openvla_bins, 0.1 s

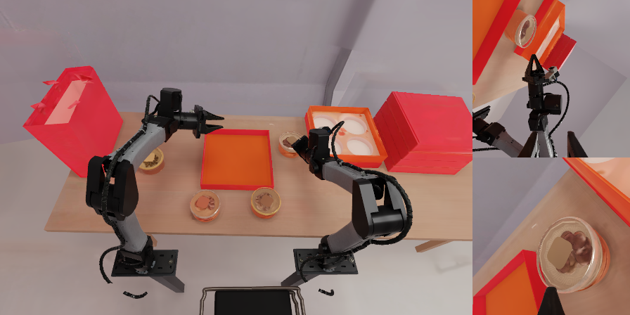R 253 -58 1000, -12 -37 92, 67 65 35, 0. L -56 -122 859, 92 -1 38, 14 -92 -38, 27. Camera 909, 3 -56 -83

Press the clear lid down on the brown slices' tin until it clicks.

129 127 129 122 130 115 0 128 128 128 128 128 128 77
